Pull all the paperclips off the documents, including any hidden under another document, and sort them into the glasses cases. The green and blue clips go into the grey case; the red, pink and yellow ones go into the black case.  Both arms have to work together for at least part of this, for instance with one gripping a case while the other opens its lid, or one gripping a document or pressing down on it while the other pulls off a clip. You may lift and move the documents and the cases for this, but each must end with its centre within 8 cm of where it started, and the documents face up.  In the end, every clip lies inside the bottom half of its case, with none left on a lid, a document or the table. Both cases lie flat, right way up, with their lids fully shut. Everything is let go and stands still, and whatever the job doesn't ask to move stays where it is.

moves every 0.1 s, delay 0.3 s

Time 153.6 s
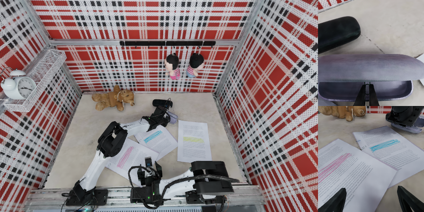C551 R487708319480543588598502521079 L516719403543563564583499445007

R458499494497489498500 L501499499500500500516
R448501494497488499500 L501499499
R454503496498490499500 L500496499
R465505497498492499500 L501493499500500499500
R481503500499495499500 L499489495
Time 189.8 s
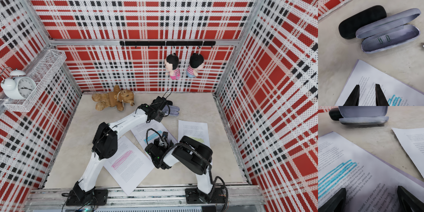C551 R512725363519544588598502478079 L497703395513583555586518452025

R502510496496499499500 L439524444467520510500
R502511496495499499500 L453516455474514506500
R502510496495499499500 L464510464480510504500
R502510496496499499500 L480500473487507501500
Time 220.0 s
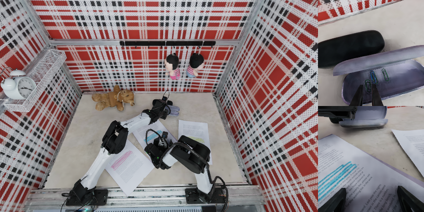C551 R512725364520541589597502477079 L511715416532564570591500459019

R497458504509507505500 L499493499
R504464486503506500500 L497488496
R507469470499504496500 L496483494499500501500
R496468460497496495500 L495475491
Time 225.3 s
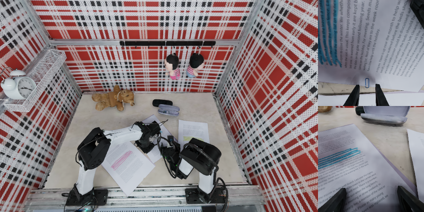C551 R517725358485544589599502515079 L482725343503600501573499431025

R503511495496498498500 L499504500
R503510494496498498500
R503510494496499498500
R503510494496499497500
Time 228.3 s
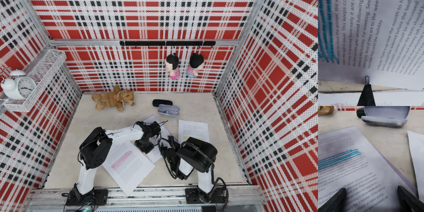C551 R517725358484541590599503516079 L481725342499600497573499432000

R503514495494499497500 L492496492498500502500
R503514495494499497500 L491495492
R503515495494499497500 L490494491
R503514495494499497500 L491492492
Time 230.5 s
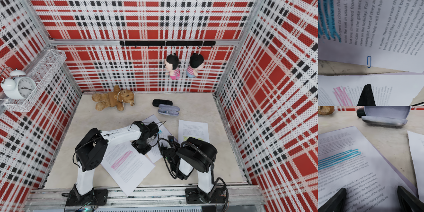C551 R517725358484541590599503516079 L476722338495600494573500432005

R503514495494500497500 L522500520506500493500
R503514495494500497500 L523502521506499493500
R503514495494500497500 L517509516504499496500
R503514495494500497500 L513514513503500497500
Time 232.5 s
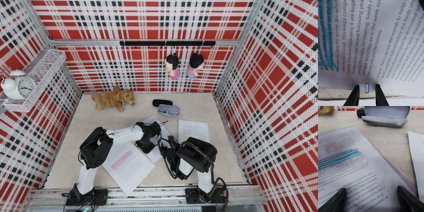C551 R517725358484541590599503516079 L482727343502600500573499432025

R503514495493500497500 L500505500
R503515495494500497500 L500505500
R503515495494500497500 L500504500
R503515495494500497500 L500505500
R503514495494500497500 L500505500
R503514495494500497500 L500504500
R503515495494500497500 L500504500
R503515495494500497500 L500504500
R503514495494500497500 L500504500499500500495
R503515495494499497500 L500504500499500500495
R503515495494500497500 L500504500499500500495
R503515495494500497500 L499504500499500501495
R503515495493500496500 L498504499499500501495
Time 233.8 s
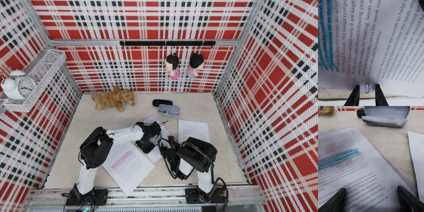C551 R517725358484541590599503516079 L482727343502600500573499432022

R503514495494499497500 L497503498499500501495
R503515495494499497500 L496501497498500502495
R503515495493500496500 L495499496498500502495
R503514495494500497500 L495495496498500503495
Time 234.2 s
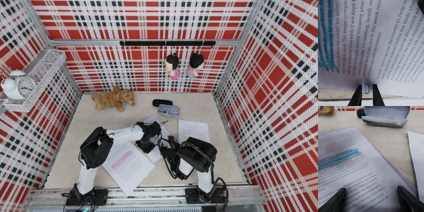C551 R517725358484541590599503516079 L483727344502600500573499432016

R503515495493500496500 L495491495498500503495
R503514495494500496500 L492490493496500504495
R503515495493500496500 L491489491495500505495
R503515495493500496500 L489490490495500506495
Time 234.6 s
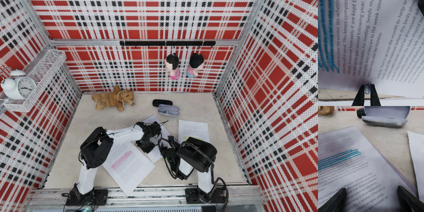C551 R517725358484541590599503516079 L483727344501600500573499432008

R503514495494500497500 L488491489494500506495
R503515495493500497500 L485492486494500506509
R503515495494500497500 L481493483494500507500
R503515495494499496500 L479492481494500506500
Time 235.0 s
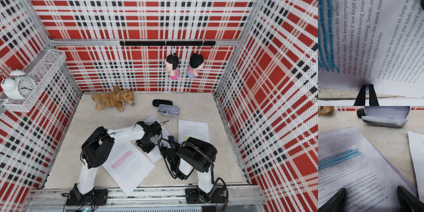C551 R517725358484541590599503516079 L483727344500600499573499432006

R503515495494500497500 L477491480494500506500
R503515495494500497500 L477489479494500506500
R503515495493500497500 L477488480494500507500
R503515495493500497500 L481488483495500506500
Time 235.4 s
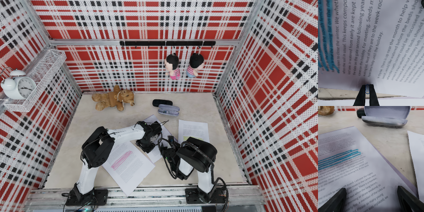C551 R517725358484541590599503516079 L482727344500600499573499432007

R503515495494500497500 L485488486496500504500
R503515495493500496500 L487488488497500503500
R503515495493500497500 L489488490497500503500
R503515495494500497500 L489488490498500503500
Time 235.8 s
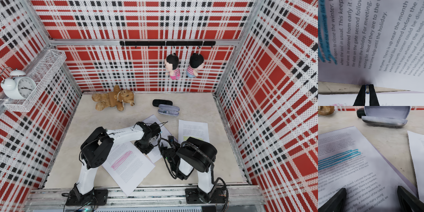C551 R517725358484541590599503516079 L480727341496600496573500432007

R503515495494500497500 L492488493
R503514495494500497500 L498488498
R503514495494500497500 L503489502
R503514495494500497500 L504493503502500497500
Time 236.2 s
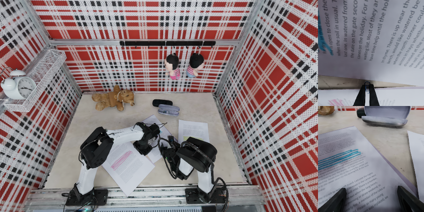C551 R517725358484541590599503517079 L477727338492599492573500432007

R503515495494500497500 L504497504
R503515495494500497500 L504499503
R503514495494500497500 L504500503
R503514495494500497500 L504500503
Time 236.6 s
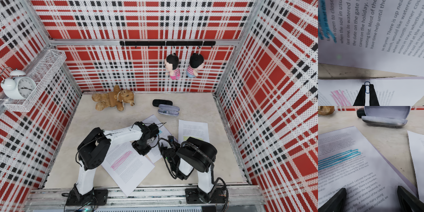C551 R517725358484541590599503517079 L476724337492599492573500432007

R503514495494500497500 L504500503
R503515495493500497500 L503500503
R503515495493499497500 L503500502
R503515495494500497500 L502500502
R503515495494500497500
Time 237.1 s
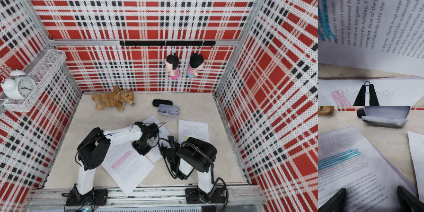C551 R517725358484541590599503516079 L476724338493599493573500432007

R503514495494500497500
R503514495494500497500
R503515495493500497500
R503514495494500497500
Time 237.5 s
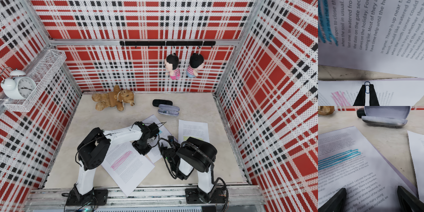C551 R517725358484541590599503517079 L476724338494600493573500432007

R503514495494500497500
R499501501498501500500 L498494500500500502490
R496488507503502504500 L496488501501499503494
R490474513508502507500 L506477518508497499495
R485460519512503511500 L514469533515495496495
R487460518511504510500 L527462555524491491495
R490461516510505509500 L535460570530488488495
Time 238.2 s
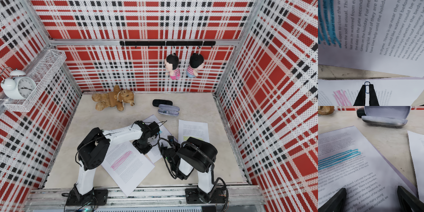C551 R517725358484541590599503517079 L478722339495600495573500432007

R502468500505507503500 L539461581534485485495
R512475485501507497500 L540466587535483484495
R518477467497504493500 L540474590534481484495
R520482454494500489500 L541480590533479484495
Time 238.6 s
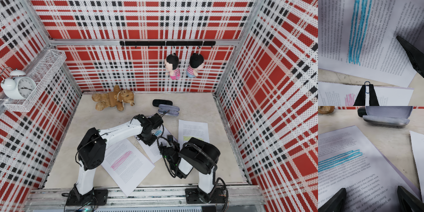C551 R516725359484543589599503516079 L488710354506598516578506437007

R518474465493499492500 L540482589532478483495
R517468480493500494500 L539480588532478482495
R525461508490507496500 L537483584530479481495
R529455530488512498500 L535487579528481481495
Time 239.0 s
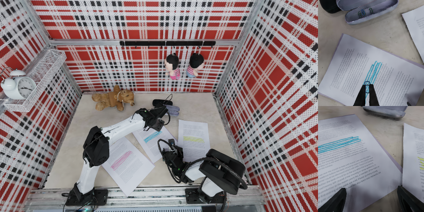C551 R520722346485553583598496521079 L501699379517585549588509453007

R534452545486517500500 L528497564522485485495
R534453547485516501500 L521504550517488488495
R534456548485515503500 L511514533511491492495
R534457550485514504500 L504519523508493495495
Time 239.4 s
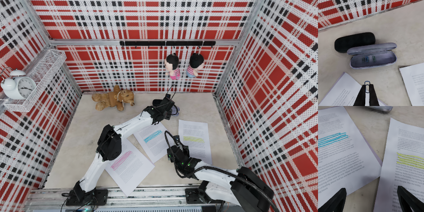C551 R530714347495566575599494512079 L514694402521565573595503469007

R533456555490514506500 L500526518505495497495
R531454559494513506500 L498534516504495498495
R524458552500510504500 L496545514502496500495
R519461545505507503500 L495553513500496502495
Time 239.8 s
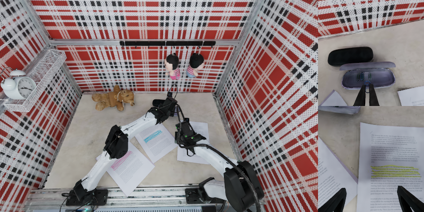C551 R543706362508583556599496490079 L519695410522556580597499474007

R510468530508502501500 L495551512500496502495
R505471523510500499500 L495545511500497502495
R502471520512499498500 L495536509501497501495
R501470522513499498500 L495530508501497501495
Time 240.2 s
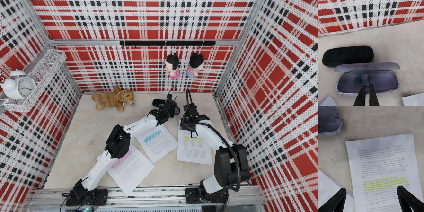C551 R551701374510589544597500477079 L519703412521555580597498475007

R501469524514499497500 L495525507501497501495
R501469525515499497500 L495523506501497501495
R502472523514500497500 L495521506501497501495
R502478518511500498500 L495521506501497501495
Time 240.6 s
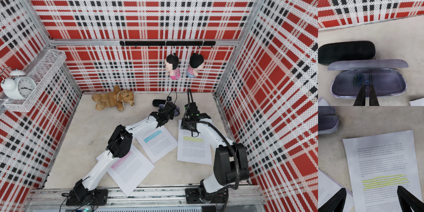C551 R552701373509591541597501477079 L519709413521556580597499476007

R501483512509500499500 L494521505500497501495
R500487508506500500500 L494522505500497502495
R500492504504500500500 L494520504500497502495
R500497502 L495514503
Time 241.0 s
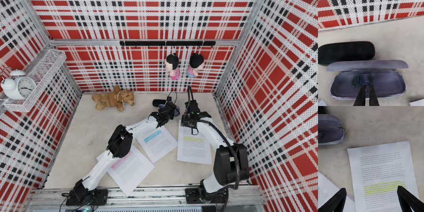C551 R552697378511587548598500478079 L519709413521555581597498476007

L497504502
L500496502
R500502499 L501493501
R500502499 L501495500
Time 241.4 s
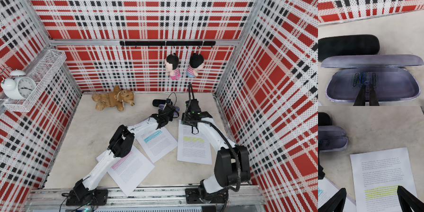C551 R552694380511585552597501478079 L518716414518557580598501478007

R499502499 L501496500
R499502499 L501496499
L501496499
L501496500
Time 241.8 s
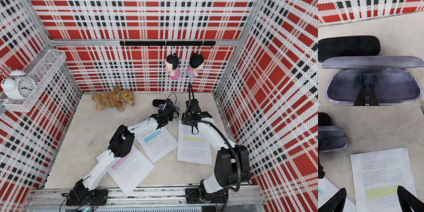C551 R552694380511585552597501478079 L518716415517556581598500479007

L501496499
L501496500
L501497500
R500501499499500500460 L501496500500501500540
R500501499499500500460 L501496500500501500540
R500501499499500500465 L501495500500501499540
R500501499499500500485 L501494500501500499540
R500501499499500500492 L501490500501500499540
L500488500501500499523
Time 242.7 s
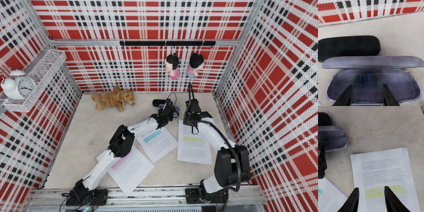C551 R552694380511585552597501478037 L518716415517556581598500479048

L499483498500500500506
L498478496
L497470494
L497460492500500500500
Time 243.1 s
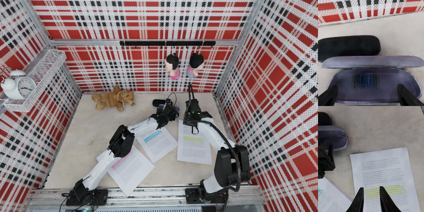C551 R552694380511585552597501478026 L517716415517556581598501479091

L498449492501500499500
L499444492502500498500
L501433498507499493500
L503424502511499489500
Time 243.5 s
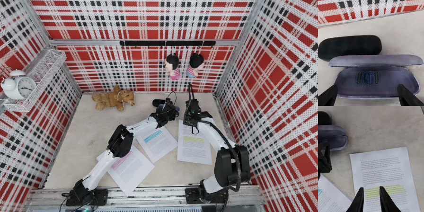C551 R552694379511585552597501478026 L516712413516558580598502479091

L486429498513497488500
L469437493514496488500
R499501501 L442455483514494490500
R498501501 L427465482515492490500
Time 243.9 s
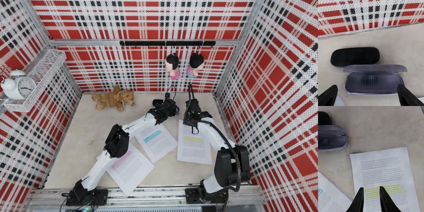C551 R552694379511585552597501478026 L515698413518554582598499480091

R485501508501497500500 L416473483517491491500
R474501514502494500500 L416474484519491491500
R451504524502488501500 L419474482520492492500
R435507531502484501500 L422472481521493492500
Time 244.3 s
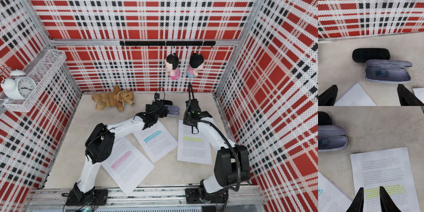C551 R552694380511585552598501478026 L497691404516547587599495485091

R429511535502483501500 L422471480523494493500
R429515533502484501500 L422472479523494494500
R447514525502487500500 L424473478524495496500
R461512519502491500500 L427474477524497497500
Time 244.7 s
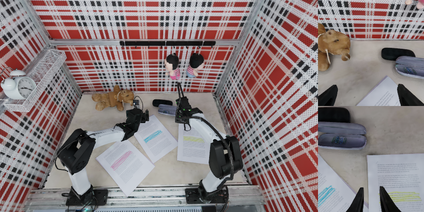C551 R536696386504586552600501491026 L467690396507536593600493495091

R480505511502495500500 L427475476525498499500
R491500508503497500500 L427475474525498501500
R495498504503498500500 L428484474521496503500
R496498503 L430493474517495505500
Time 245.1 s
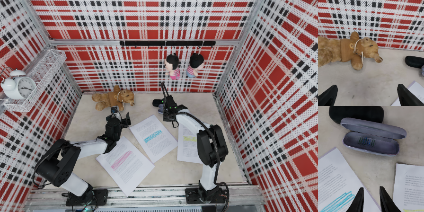C551 R519702393497586551600501504026 L438689388496521598600492506091

R497498503 L447498479511496505500
R497498502 L462503484507498504500
R497499502 L487500491505503503500
R498499501 L500499495504505503500
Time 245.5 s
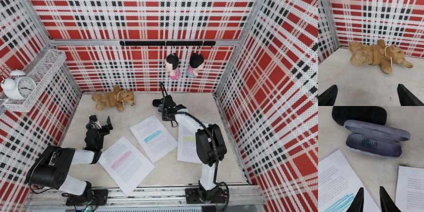C551 R518702394497586552600501504026 L409691379482508598598494518091

L507496497503505502500
L507497498502505502500
R501501499 L506500498501504502500
R502501499 L506500497501504502500
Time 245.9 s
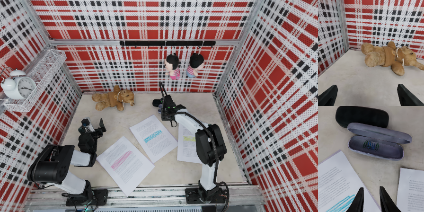C551 R517701395496585553600501506026 L401691376479504598598495521091

R502501499 L505501498500503501500
R502501499 L503502498
R502501499 L502501500
R502502499
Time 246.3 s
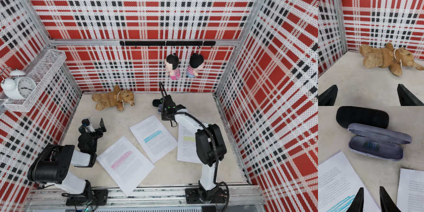C551 R517701395495585553600501506026 L403691376481502598598495519091

R501501499
R501501499
hold
hold
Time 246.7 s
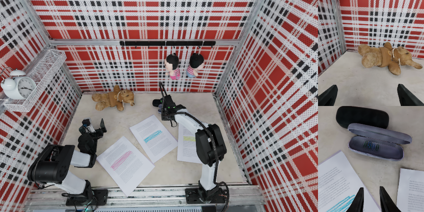C551 R517701395496585553600501506026 L403691376483502598598496517091

R501502503498499500484
R502503508497498499484
R504503522497498499491
R504503534497498500500
R508504544497499500500
R510504547497499500500
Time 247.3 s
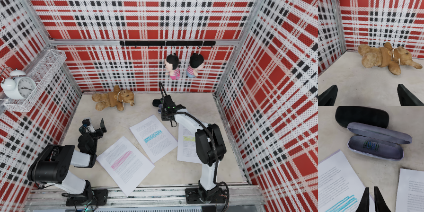C551 R517702396496585553600500507010 L403691376483503598598496517091

R509505545497499501500
R507506542497499501500
R506506540498499501500
R504507540500499502500
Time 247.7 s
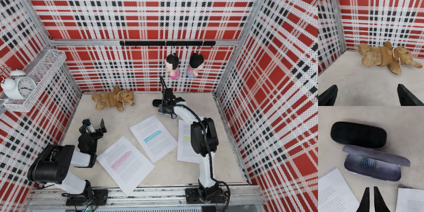C551 R519702411497585553600500506009 L403691376483503598598496517091

R503511532500499502500
R503515525500499502500
R502520511
R501522502
